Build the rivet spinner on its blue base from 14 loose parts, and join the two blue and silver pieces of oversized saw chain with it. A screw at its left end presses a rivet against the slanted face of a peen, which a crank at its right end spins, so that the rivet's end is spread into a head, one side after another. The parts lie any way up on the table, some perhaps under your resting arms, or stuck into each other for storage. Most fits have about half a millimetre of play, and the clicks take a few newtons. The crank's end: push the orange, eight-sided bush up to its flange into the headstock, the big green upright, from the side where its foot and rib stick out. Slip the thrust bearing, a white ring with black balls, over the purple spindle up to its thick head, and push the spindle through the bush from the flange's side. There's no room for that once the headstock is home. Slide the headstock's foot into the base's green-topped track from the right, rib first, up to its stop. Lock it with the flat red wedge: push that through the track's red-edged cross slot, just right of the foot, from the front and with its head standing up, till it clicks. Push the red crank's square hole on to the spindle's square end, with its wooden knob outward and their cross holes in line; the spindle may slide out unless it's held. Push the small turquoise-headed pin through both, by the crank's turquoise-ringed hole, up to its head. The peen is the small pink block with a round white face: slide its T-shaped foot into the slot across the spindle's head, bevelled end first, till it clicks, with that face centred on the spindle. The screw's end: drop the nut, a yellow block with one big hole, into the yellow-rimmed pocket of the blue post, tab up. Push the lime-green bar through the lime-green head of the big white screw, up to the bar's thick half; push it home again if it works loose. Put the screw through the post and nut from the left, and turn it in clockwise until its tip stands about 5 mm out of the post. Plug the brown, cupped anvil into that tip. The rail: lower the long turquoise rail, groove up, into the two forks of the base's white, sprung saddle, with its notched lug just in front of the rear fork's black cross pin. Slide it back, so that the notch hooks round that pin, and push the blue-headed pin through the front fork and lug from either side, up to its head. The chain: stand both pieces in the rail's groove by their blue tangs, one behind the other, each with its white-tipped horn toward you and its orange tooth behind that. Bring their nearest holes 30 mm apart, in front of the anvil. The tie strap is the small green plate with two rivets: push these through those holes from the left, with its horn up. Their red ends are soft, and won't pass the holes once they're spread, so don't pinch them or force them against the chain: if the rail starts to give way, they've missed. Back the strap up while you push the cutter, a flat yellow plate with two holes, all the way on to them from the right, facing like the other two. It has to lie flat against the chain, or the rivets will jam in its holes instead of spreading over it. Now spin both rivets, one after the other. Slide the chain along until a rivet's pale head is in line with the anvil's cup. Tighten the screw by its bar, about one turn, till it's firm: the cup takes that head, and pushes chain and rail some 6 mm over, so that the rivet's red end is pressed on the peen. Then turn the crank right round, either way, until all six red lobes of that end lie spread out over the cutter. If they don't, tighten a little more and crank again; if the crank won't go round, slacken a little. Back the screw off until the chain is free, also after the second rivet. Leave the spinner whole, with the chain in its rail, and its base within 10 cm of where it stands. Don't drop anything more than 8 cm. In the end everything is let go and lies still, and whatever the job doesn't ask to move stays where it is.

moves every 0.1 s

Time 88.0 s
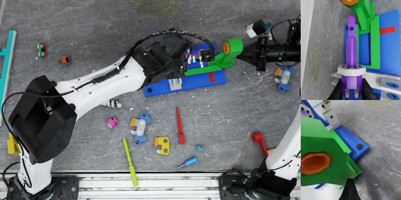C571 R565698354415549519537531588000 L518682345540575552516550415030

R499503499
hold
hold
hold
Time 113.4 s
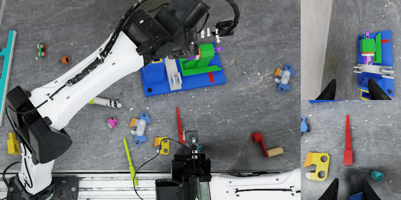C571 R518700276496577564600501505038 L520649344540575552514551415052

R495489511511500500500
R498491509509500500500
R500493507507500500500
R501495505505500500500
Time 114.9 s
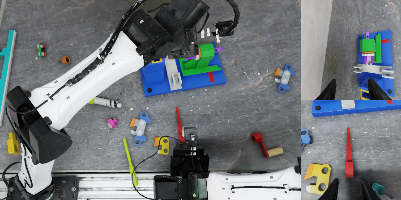C571 R518700281497571571600501504038 L520649344540575552514551415052

R497511510
R496509508
R498510509
R498510508
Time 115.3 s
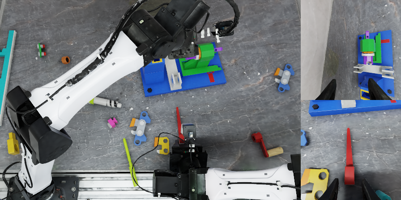C571 R517702283497571571600501504038 L520649344540575552514551415052

R498509508
R498508507
R498507507
R499506505499499500485
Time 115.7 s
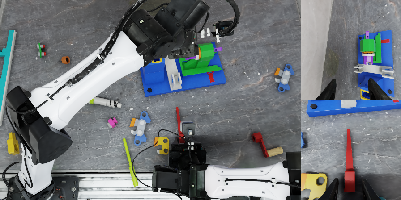C571 R517704285496570571600501504035 L520649344540575552514551415052

R499505503499499500485
R499505501499499500491
R500505501
R501505501
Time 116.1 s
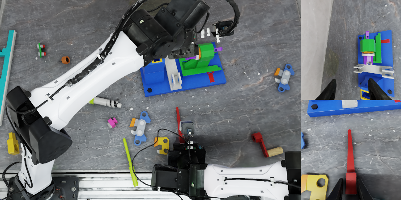C571 R516704285496570571600501505024 L520649344540575552514551415052

R501504501
R501503501499500500490
R500502500498500500490
R500502499498500500495
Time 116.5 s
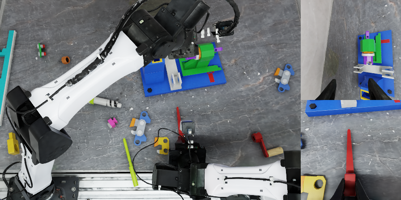C571 R517704286496570571600500505016 L520649344540575552514551415052

R500502499
R499502498
R499502498
R500502498499500500485
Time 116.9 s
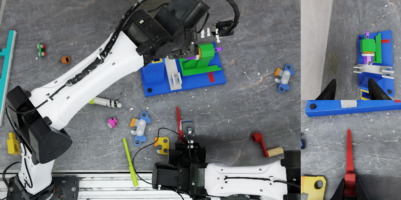C571 R517704286496570571600500505016 L520649344540575552514551415052

R499502498499500500485
R499502498499500500485
R499501499
R499501499
R499501499
R499501498
R499501499
hold
hold
R499501498
R499501498
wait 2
R502484501
R503467503
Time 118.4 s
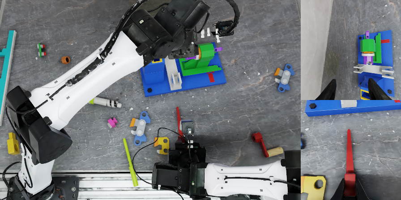C571 R517704286497571570600500505016 L520649344540575552514551415052

R513462511499499501490
R522462522502498501490
R531471528503496498490
R536488528504494495490
